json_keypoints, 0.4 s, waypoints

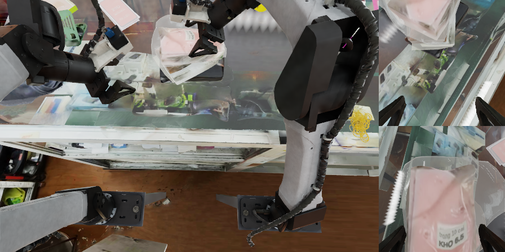R 450 10 136, 1 64 -77, 98 13 12, 93. L 322 182 144, 37 -50 -78, -84 -55 -5, 92. Camera 55 1 565, 31 2 -95, 3 -100 -1
{"right": {"points": [449.5, -66.0, 228.6, 394.9, 2.6, 129.1, 505.9, 17.8, 142.8]}, "left": {"points": [278.2, 242.0, 237.9, 275.4, 151.4, 141.3, 369.3, 212.7, 146.4]}}

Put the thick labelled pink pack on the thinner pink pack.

{"right": {"points": [441.6, -69.2, 257.9, 390.1, -1.8, 155.9, 501.2, 12.6, 172.1]}, "left": {"points": [278.7, 242.0, 237.9, 275.4, 151.3, 141.2, 370.1, 213.1, 146.3]}}
